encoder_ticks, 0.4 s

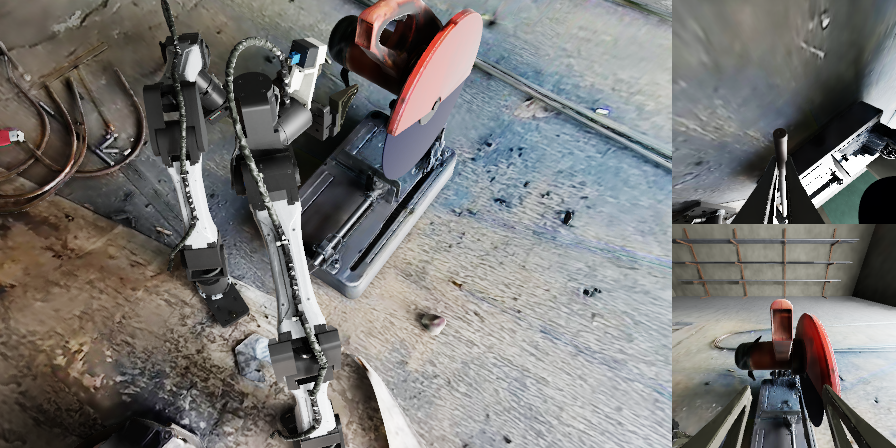R joints 69 101 126 -33 51 6, 283 155 511, 95 29 -8, 29 -96 1, 70. L joints 61 115 96 -74 27 -17, 245 501 112, 38 -26 -89, 90 -14 42, 10. Camera -89 -385 1169, 29 42 -86, 82 -57 0
2831,3197,3478,1677,2634,2111,70,2746,3361,3145,1206,2355,1859,10

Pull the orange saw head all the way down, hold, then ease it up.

2827,3196,3460,1709,2614,2094,70,2772,3227,2962,1471,2479,1627,0
